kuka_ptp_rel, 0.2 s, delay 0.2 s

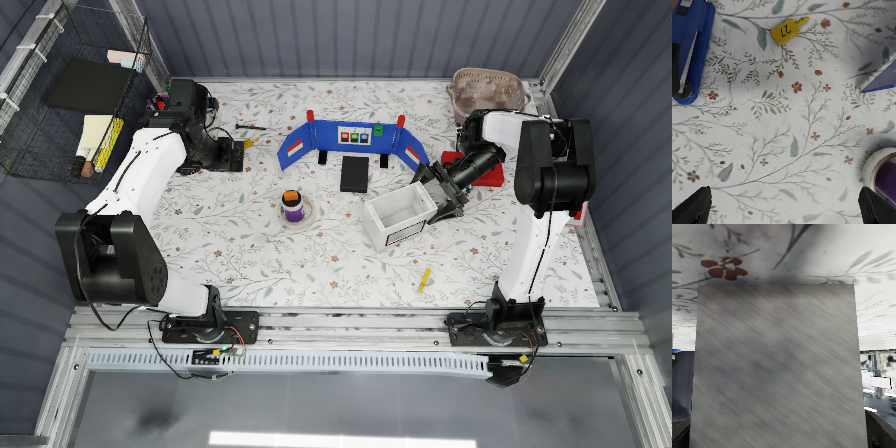R joints 5 117 78 -81 -50 55, 265 -157 79, -38 74 -55, -90 -44 3, 90. L joints -1 80 67 -52 1 0, 330 297 153, 42 -1 -91, -3 -100 0, 90. Camera -196 23 840, 47 2 -88, 1 -100 -1

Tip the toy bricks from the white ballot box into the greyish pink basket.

R: PTP_REL {A1 0.20, A2 0.09, A3 0.13, A4 0.02, A5 0.10, A6 0.03}
R: GRIP(90.6)
L: GRIP(90.6)
